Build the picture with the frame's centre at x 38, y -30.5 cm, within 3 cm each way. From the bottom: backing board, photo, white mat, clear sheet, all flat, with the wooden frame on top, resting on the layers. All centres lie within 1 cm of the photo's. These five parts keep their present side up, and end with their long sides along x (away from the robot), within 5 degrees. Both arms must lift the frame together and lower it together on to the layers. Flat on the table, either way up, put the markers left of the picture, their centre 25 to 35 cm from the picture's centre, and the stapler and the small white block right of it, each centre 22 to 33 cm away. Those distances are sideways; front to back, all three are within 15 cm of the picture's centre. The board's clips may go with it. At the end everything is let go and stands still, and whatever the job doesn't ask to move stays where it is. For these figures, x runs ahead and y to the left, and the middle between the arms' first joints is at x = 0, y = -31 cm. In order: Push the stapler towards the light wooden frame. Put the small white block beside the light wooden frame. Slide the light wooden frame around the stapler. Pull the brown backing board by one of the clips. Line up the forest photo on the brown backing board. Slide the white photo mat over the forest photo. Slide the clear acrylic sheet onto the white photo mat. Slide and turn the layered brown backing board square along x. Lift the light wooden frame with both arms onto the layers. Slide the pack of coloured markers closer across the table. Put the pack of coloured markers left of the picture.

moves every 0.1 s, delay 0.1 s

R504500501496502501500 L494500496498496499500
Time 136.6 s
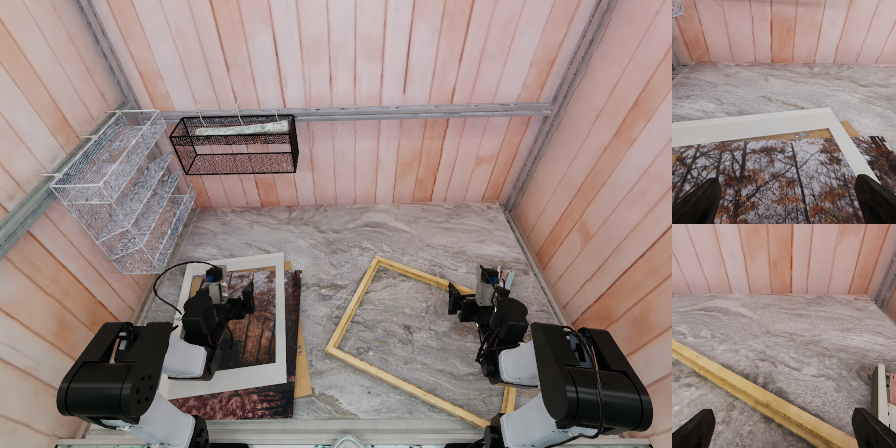C546 R581685373495524597600500505091 L429687377507527596600494495091

R508499503492503502500 L488500492495492497500
R516496506483507503500 L476498483490482495500
R525492511477511505500 L466496476487475492500
R530499510469514506493 L457501470482469490500
R532513504461515508493 L453510467478466489500
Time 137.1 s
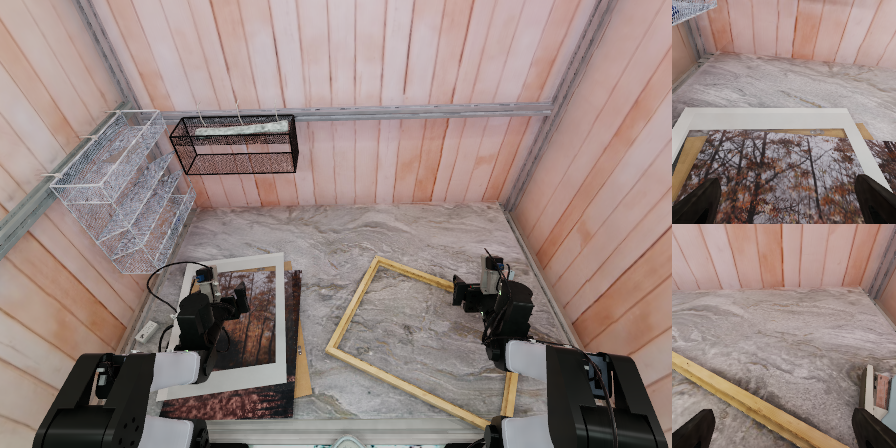C546 R586680376500534594600502499089 L423684373494533594599489510091

R532525497456516509493 L451513466475464489494
R531527493455516510500 L451513463475463488494
R530527490455516510495 L451512460475463488495
R529523488456516509500 L451510457475463489500
R529519487458516509500 L453509456476463489500
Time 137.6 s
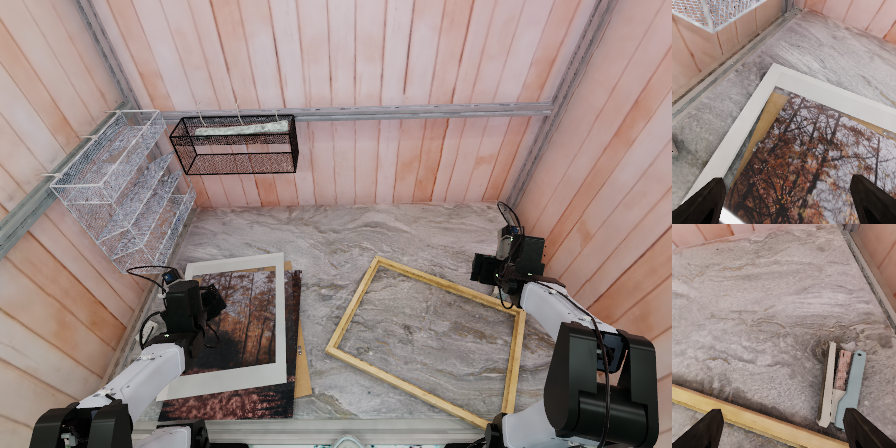C546 R598681383509571570598507479079 L405685363464558573583485553084

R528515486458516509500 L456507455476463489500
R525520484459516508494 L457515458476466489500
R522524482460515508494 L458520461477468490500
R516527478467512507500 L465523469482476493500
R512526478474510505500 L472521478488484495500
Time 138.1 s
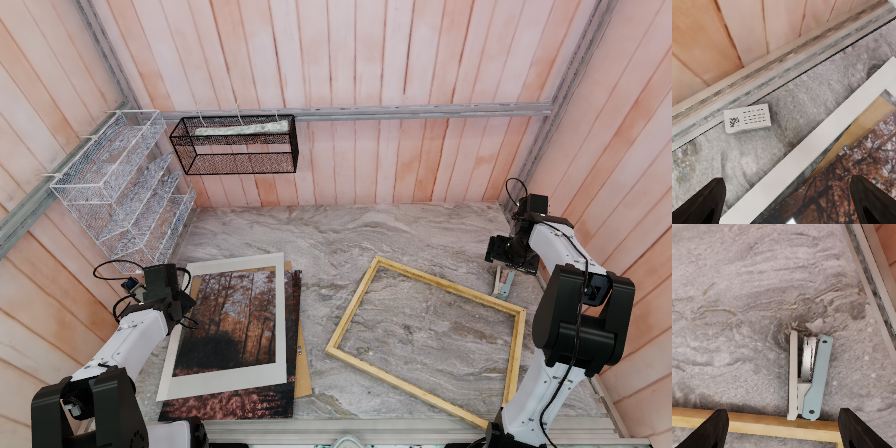C546 R609685387511593536592504462073 L388687353449577539555493584084

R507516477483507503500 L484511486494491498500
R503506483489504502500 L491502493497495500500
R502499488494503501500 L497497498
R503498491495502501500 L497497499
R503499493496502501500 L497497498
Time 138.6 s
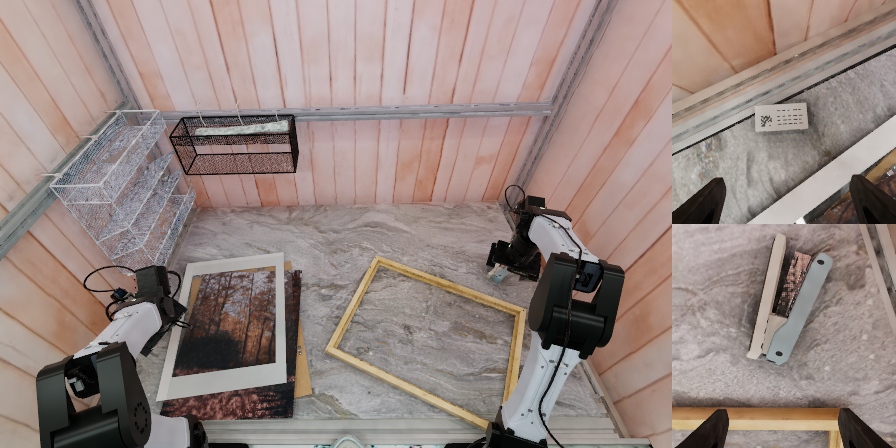C546 R611691384508598517590500455073 L382694348448582525543500590084

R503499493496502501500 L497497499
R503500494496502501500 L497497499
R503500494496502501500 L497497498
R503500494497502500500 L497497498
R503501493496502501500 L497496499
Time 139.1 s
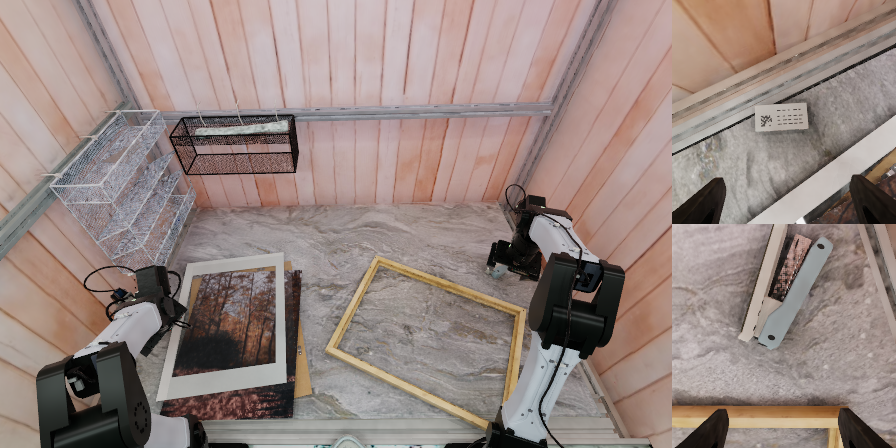C546 R611691383508598517589500455073 L382694348448582525543500590084

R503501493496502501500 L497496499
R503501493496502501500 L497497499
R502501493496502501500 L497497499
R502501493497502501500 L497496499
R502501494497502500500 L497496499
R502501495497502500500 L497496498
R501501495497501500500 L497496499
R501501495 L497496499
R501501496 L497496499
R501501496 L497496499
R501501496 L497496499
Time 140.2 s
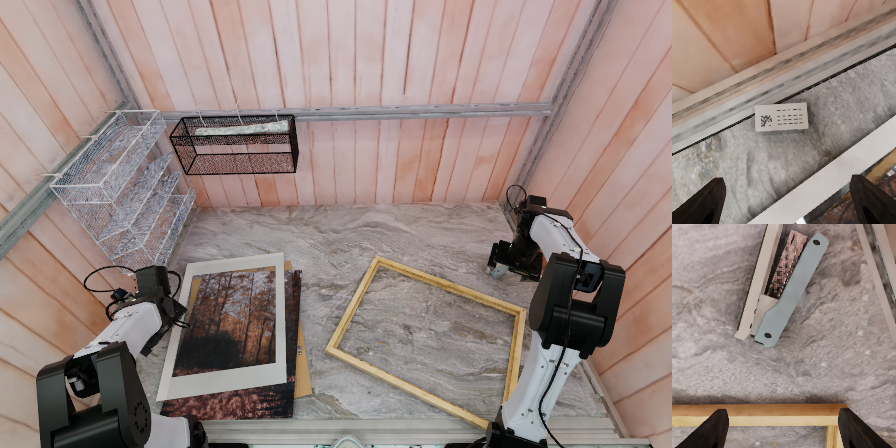C546 R612691383508598516589500455073 L382694348448582525543500590084

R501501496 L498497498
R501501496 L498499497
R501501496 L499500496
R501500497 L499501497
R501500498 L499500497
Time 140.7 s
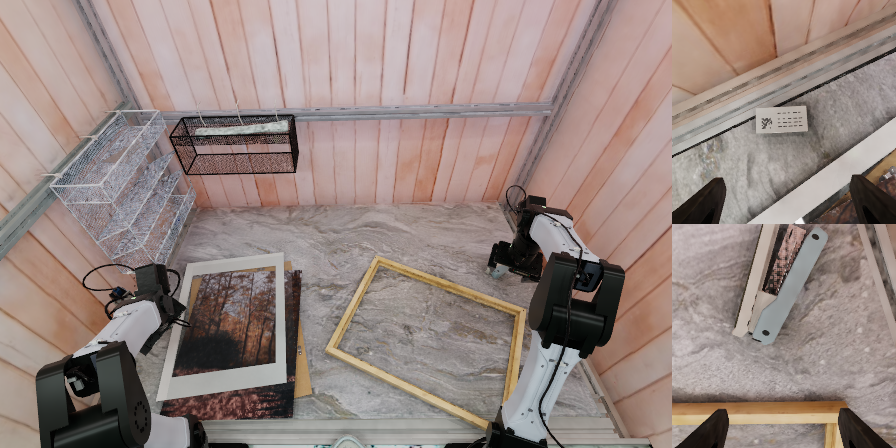C546 R612691382508599514589499455073 L381693349448582524543500591084

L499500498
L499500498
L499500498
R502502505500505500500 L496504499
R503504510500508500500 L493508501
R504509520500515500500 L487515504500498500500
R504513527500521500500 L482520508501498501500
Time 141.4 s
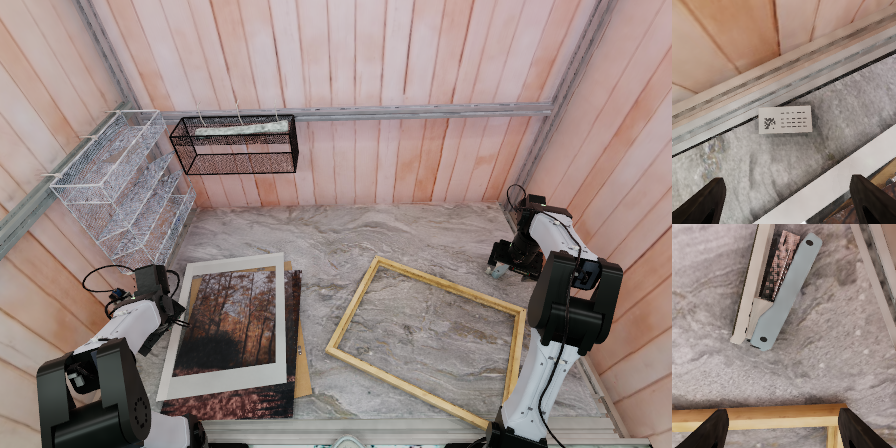C546 R613692384509599514587499450073 L380694348448582522541501591084

R503515532500525500500 L482521510
R503515530500526500500 L484519511
R498510520499519501500 L490513509
R497511513499515501500 L492512507
R497511508499512500500 L495513506
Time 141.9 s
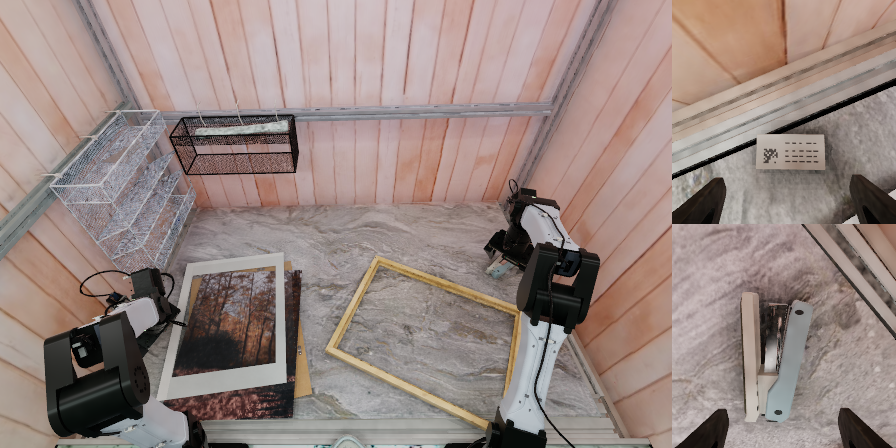C546 R617698396512599511570500428073 L374701351446582520538502593084

R497513508499510500500 L496515504
R496511506499507500500 L499513502
R495511504499503500500 L500512501500502498500
R495509503 L500511501500502498500
R496509503 L501512501500502498500
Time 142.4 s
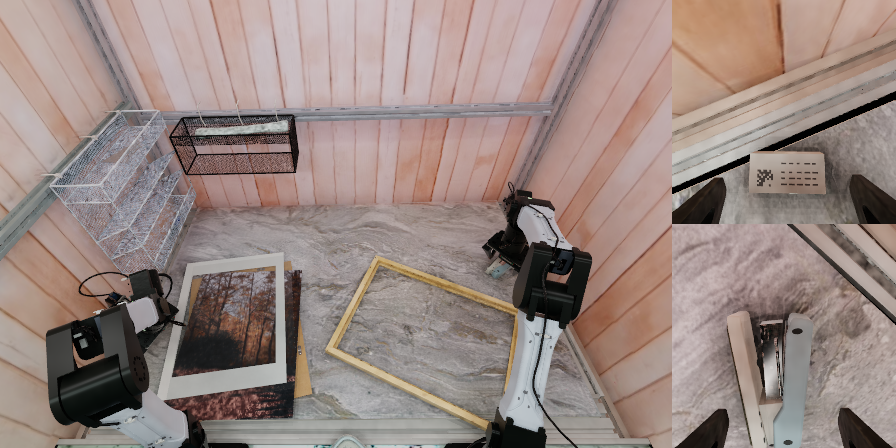C546 R618702398512599509561499421073 L371704352445581521537502593084

R496510504 L500511501500503498500
R497512504 L500509502501503498500
R497511504 L501509501501503498500
R496510503 L502508502501503498500
R496511502 L502508501500503498500
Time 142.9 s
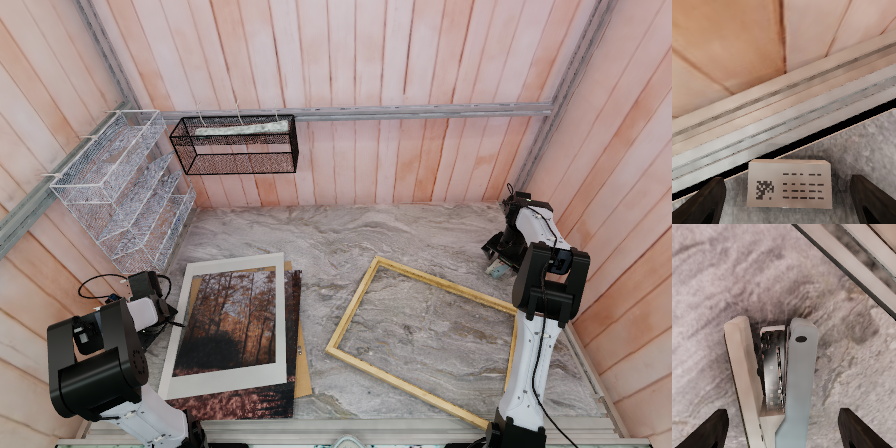C546 R618704399513599509561500421073 L370706352445581521537502593084

R496511500 L503508500500503498500
R496510500 L503507500
R496509499 L503506501
R496509499 L504506500
R496508500 L504506500
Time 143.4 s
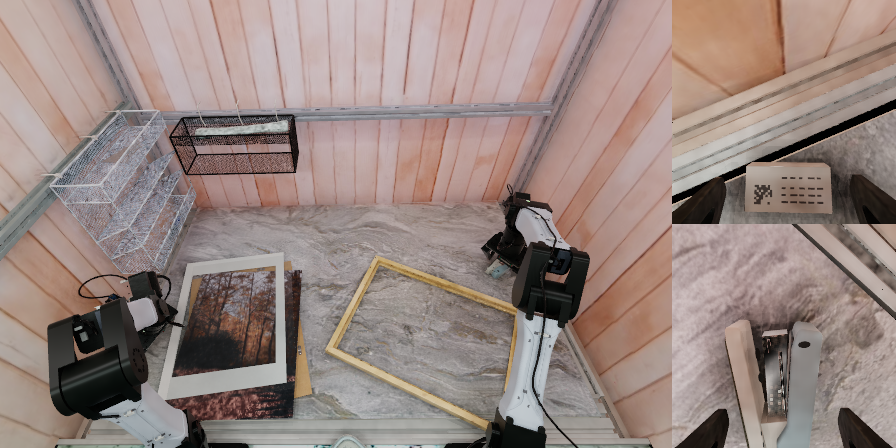C546 R618704399513599510561500421073 L369706353445581521538502593084

R496508499 L504506500
R495508499499499499493 L504506500500502498493
R495508499499499499493 L504506500500502498493
R496507499499499499486 L504506500500502498486
R495506500499499499486 L504505500500502498486
R495506500499499500486 L504505500500502499486
R495506500499499500486 L503505500500502499486
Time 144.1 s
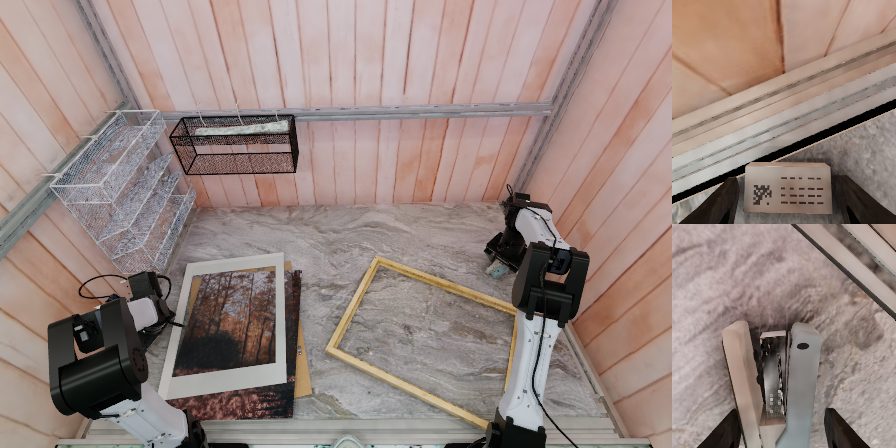C546 R619705399513599510561500421052 L370706353446581521538502593064

R495506500499499500486 L503505500500502499486
R495506500499499500486 L504505499500502499486
R495506500499499500486 L504505499500502499486
R495506500499499500486 L504505499500502499493
R495506500499499500493 L504505499500502499493
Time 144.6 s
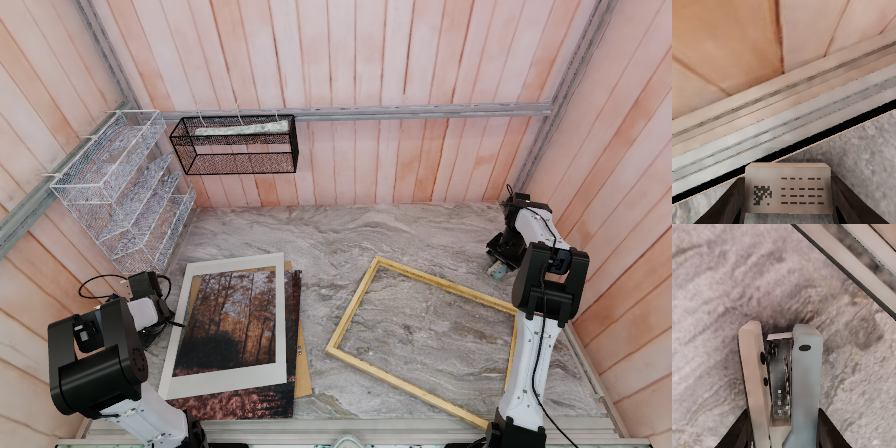C546 R619705399513599510561500421039 L369706353446581521538501593053

R495506500499499500493 L504505499500502498493
R495506500499499500493 L504505498
R496506499 L504505498
R496506499 L504505498
R496506499 L504505498
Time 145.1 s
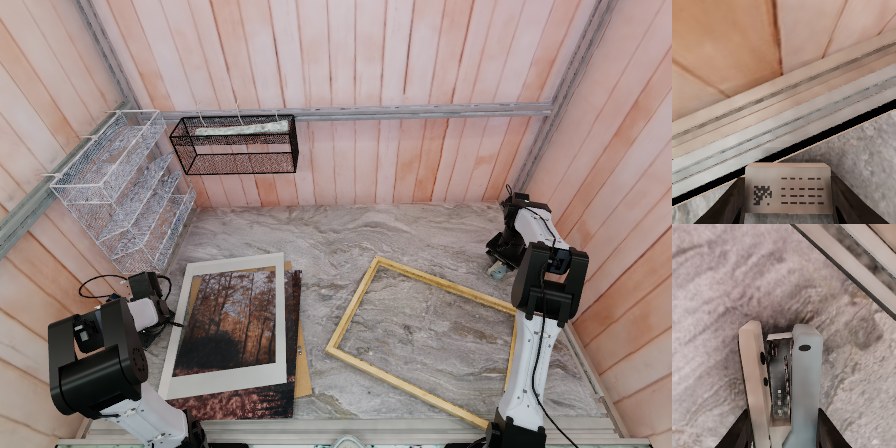C546 R619705399514599509561499421039 L369706353445581522538501592053

R495506499 L504505498
R495506499 L504505498
R496506499 L504505498
R496506499 L504505497
R494497498 L509497495
R493488497 L513490493
R489470493499496501490 L524474489
R485453489499492501490 L532458486
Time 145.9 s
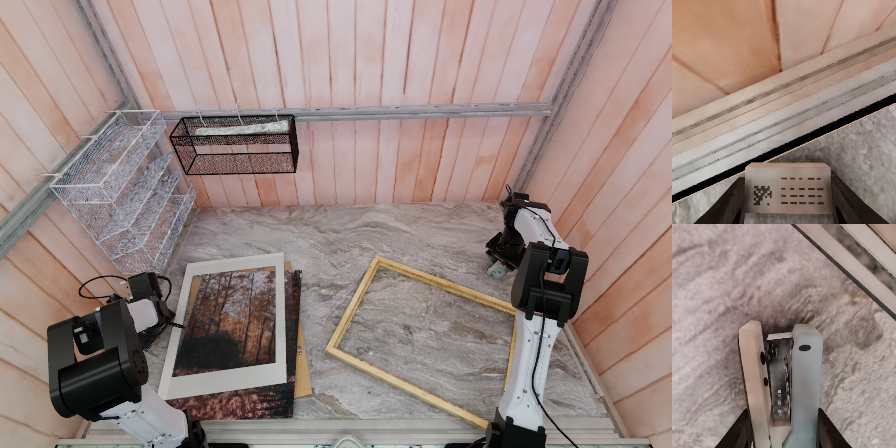C546 R618705399514599509561498421039 L371706352447582522539501592053

R482444485501482501490 L536445488
R481438483504473500490 L534441488
R477443478505465500490 L535449489498501502490
R473454474505459501490 L539458490497505503490
R469469473505456501490 L548473488497511503490
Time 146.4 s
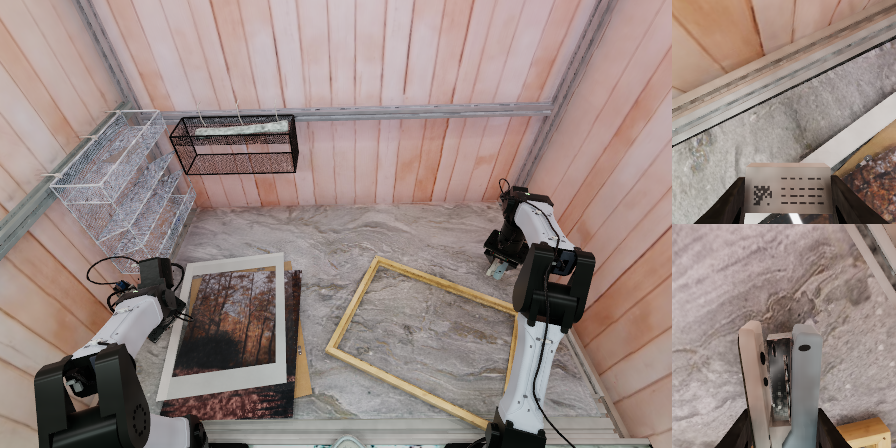C546 R611694392511599507578496438039 L387689351451583527546498589053

R468478476505455502490 L553482490497515503490
R468480479507455502490 L555487492499517504490
R469478482509455502490 L555493491498518504490
R469477481509454502490 L553496490498518504490
R468477480509454502490 L552495492499518504490
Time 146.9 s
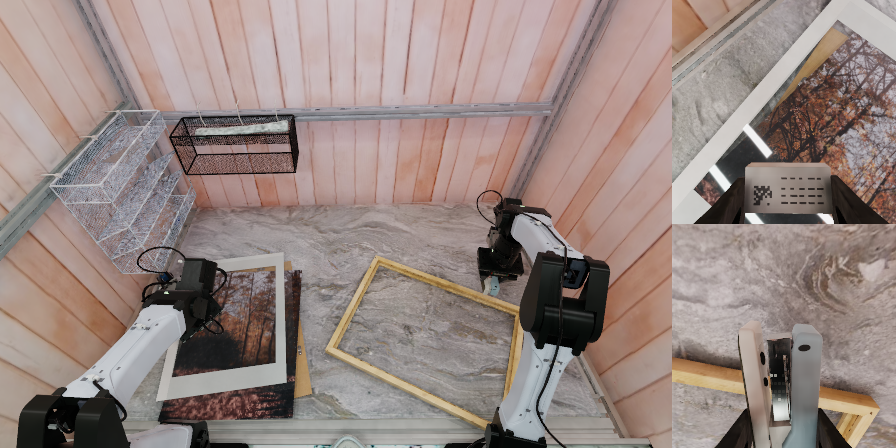C546 R599693378503600508599498485039 L412684350461583539570499572053

R467479479509454503490 L551493493500518504490
R466481477508454503490 L551493494501518504490
R467484477507454503490 L551493495502518504490
R468487478507454503490 L551492498502518504490
R471501480506458504490 L552492501502518504490
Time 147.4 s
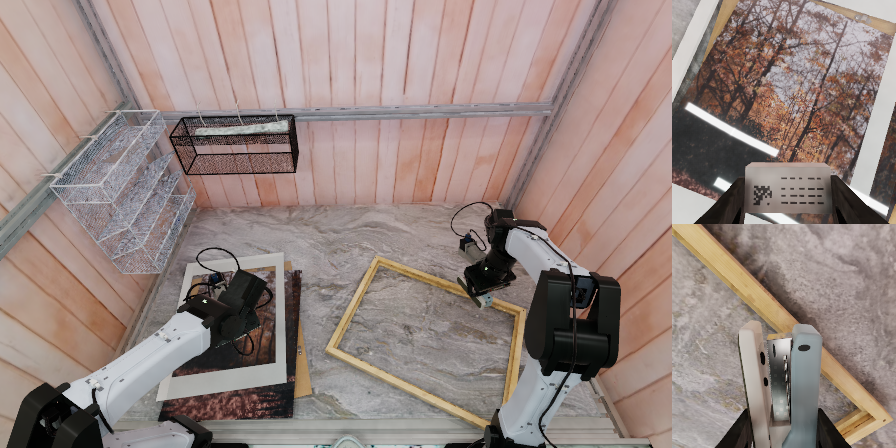C546 R587691368496600509593500537039 L438685347475584548589500545053

R473513481506463504490 L554490504503518503490
R479526487506473504490 L556486506504519502490
R484531494507482504490 L558485508505520501490
R490524504508490504490 L560485509505521500490
R493518511509494503490 L562486509505522500490
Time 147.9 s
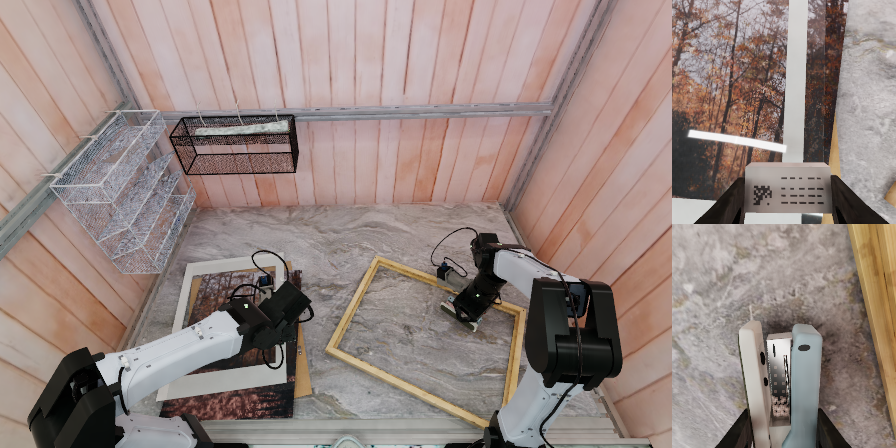C546 R579703358491600505575503566039 L461686345489585551599503516053

R494510512508496503490 L565487508505523499490
R494509506504497503490 L567487507504524498490
R495507502502497503490 L569487506503524498490
R495507502502497503490 L570487506503525497490
R495507502502497503522 L571487505503525497490
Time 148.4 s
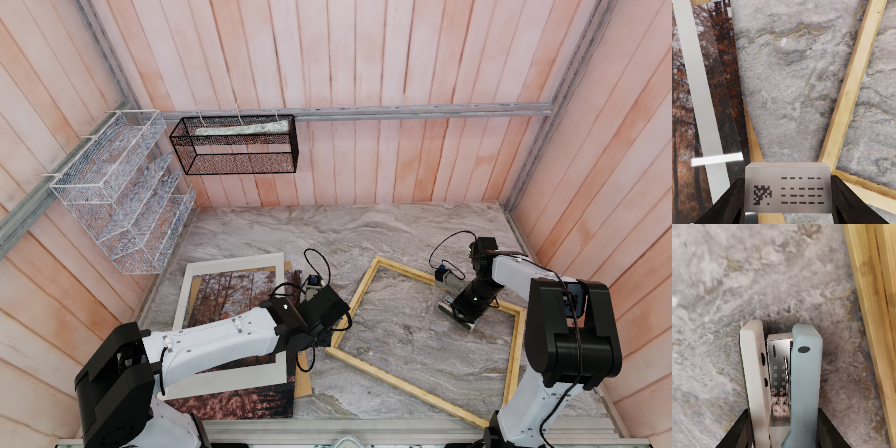C546 R579705361491599510573500568038 L485686346505585553599504486053

R495507502502497503522 L570487504503526497490
R495504499501497503514 L571487504503526497490
R495495499501497503500 L572486503503527497490
R496477501501498503500 L573487502503527497490
R498462502501498503500 L573486502503527497490
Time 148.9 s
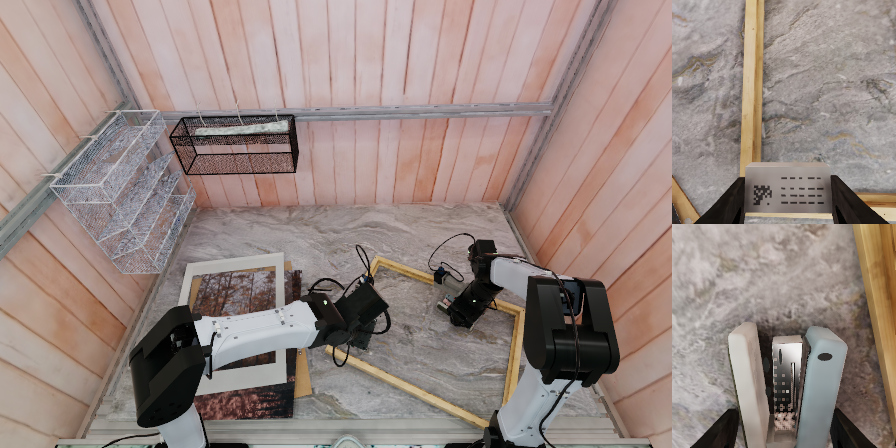C546 R579708361491599510573500569060 L508687346520586548591502458053

R510445512502497502500 L573487501503527497490
R523435519502496502500 L572486500502528497490
R543440525501496503495 L571487499502528497490
R558454523498495503495 L570488496502528498490
R568480518494493503495 L567492494501526499490
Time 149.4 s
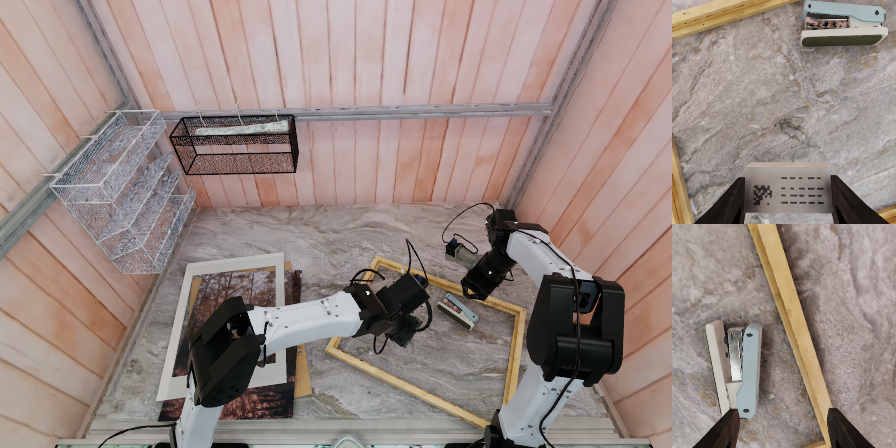C546 R589688373491598517572494570057 L538687347538585537570500428053

R570494515493491503500 L565495493501524500490
R564497513494490504500 L557507492501518501490
R559495513496490504500 L549519492501512501490
R536493505497492504500 L537532491499507503490
R516492497498493504500 L531539493498504503490
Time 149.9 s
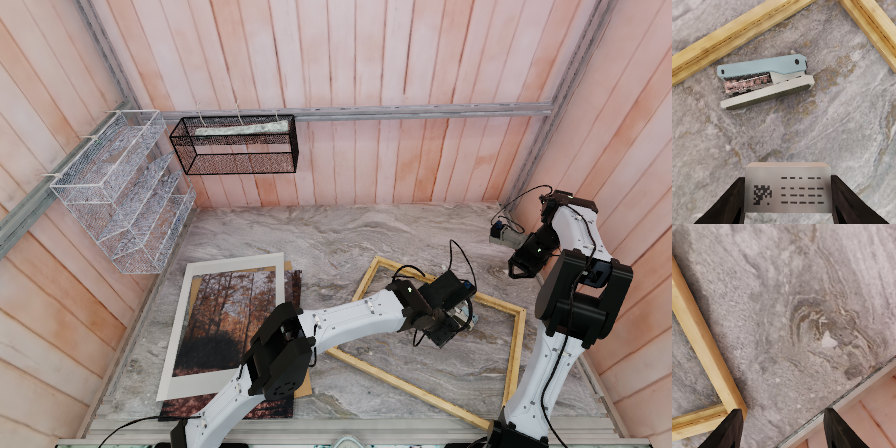C546 R618688384492599513569496572053 L561690347547584529552500415053

R499492489497495505500 L520536495498502504490
R495490491498496505500 L512530497498500504490
R496491494499498504500 L507516497
R496493495499498504500 L505511497
R496493495500499504500 L502511495
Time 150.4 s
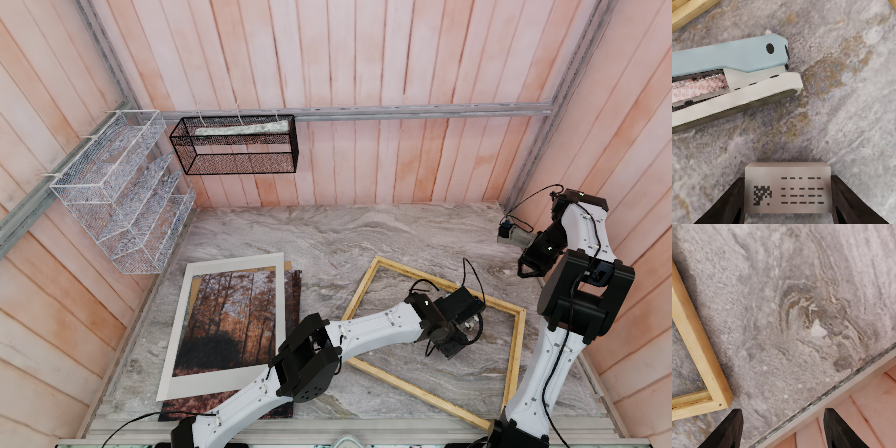C546 R623688384490599511566498575053 L568706346543587525549500413053

R496493496500499503500 L502511495
R496493496500499503500 L502511495499500502521
R496493496500499503500 L501511495499500502521
R497493496500499503500 L501509496499500502515
R497493496500499503500 L501505496
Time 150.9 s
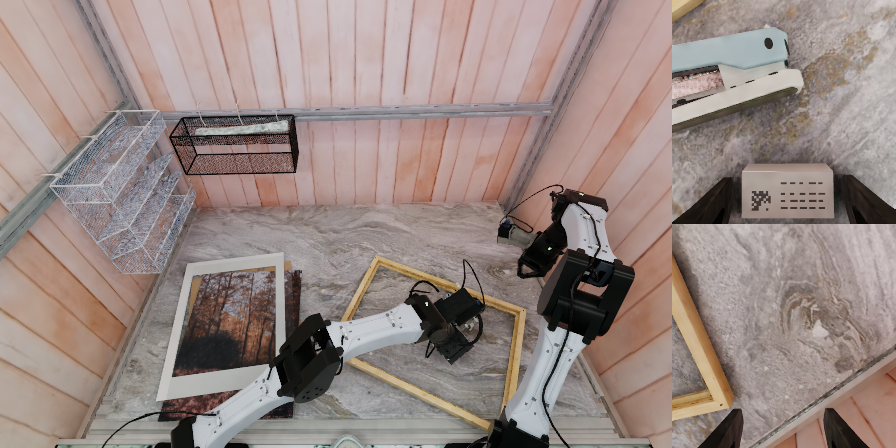C546 R623688384490599511565499576053 L568707346542587525550500413072

R497493496500499503500 L501505496
R497493496500499503500 L501505496
R497493496500500503500 L500505495
R497493497 L500505495
R497493497 L499498495500500501500
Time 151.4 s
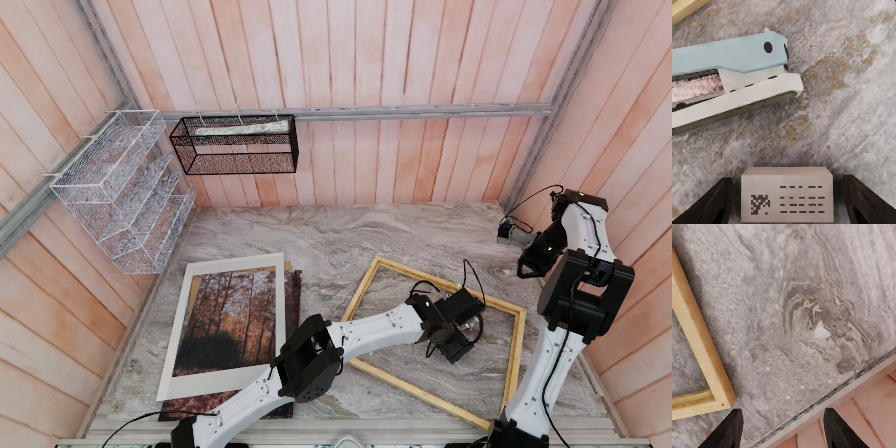C546 R622688384489599511565499576053 L569707346543587525550500413073

R497493497 L499490495501500500500
R497493497 L495473493502500498500
R498493497 L490456491503500496500
R498493497 L484450488503500496500
R497493497 L485444489504500494500
R497493497 L495446494504500492500
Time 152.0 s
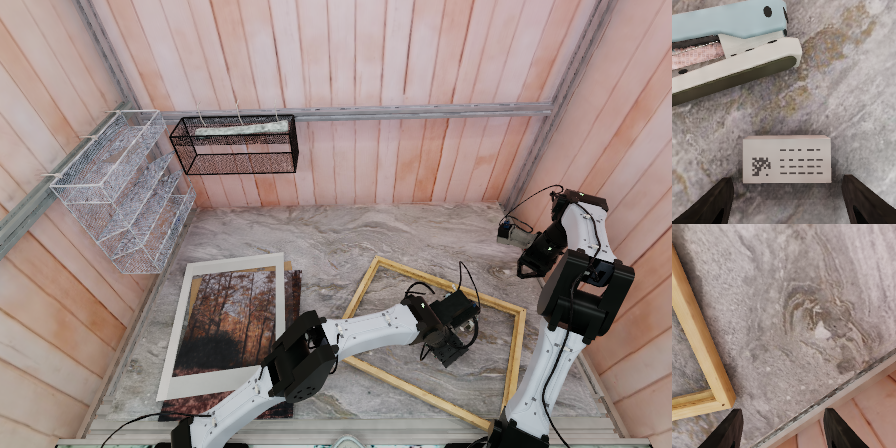C546 R622688384489599511565499576053 L563706343540589523549501413073

R498493497 L504452499505500491500
R498493497 L509461502504500492500
R497493497 L507468501504500494500
R498493497 L506470500503500494500
R498493497 L506469500504500494500
